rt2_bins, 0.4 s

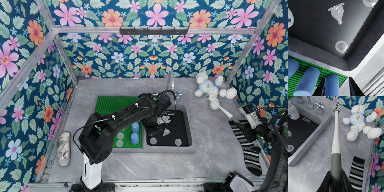R 231 -355 240, 72 22 -65, 44 -88 19, 19. L 254 40 125, 2 -2 -100, -91 -42 -1, 38. Camera -116 86 856, 63 -2 -77, -1 -100 1

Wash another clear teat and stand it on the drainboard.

0 128 128 128 128 128 128 255 127 119 114 128 128 123 157
